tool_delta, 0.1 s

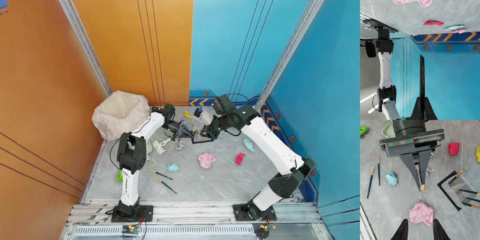R 110 587 420, -48 83 26, 49 1 87, 32. L 58 664 449, 89 35 -29, 31 3 95, 6. Camera 867, 0 76 65, 100 1 0

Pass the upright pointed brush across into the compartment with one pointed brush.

R506503518500501500501 L500500500500500500494
